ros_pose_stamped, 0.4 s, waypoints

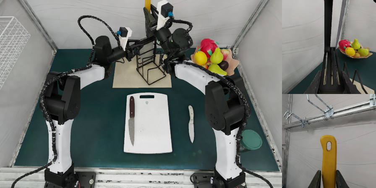R 571 -22 376, 73 49 47, 53 -84 6, 23. L 577 20 204, 53 -85 0, -85 -53 0, 32. Camera 5 -10 712, 50 3 -87, 1 -100 -3
right_pose: {position: {x: 0.5711, y: -0.0220, z: 0.3756}, orientation: {x: -0.488, y: -0.166, z: -0.827, w: 0.225}}
right_gripper: {position: 0.0234}
left_pose: {position: {x: 0.5773, y: 0.0205, z: 0.2040}, orientation: {x: 0.620, y: -0.343, z: 0.616, w: 0.344}}
left_gripper: {position: 0.0320}

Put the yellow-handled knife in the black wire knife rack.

right_pose: {position: {x: 0.5806, y: -0.0145, z: 0.3461}, orientation: {x: -0.497, y: -0.167, z: -0.822, w: 0.225}}
right_gripper: {position: 0.0000}
left_pose: {position: {x: 0.5766, y: 0.0201, z: 0.2043}, orientation: {x: 0.625, y: -0.339, z: 0.615, w: 0.340}}
left_gripper: {position: 0.0000}
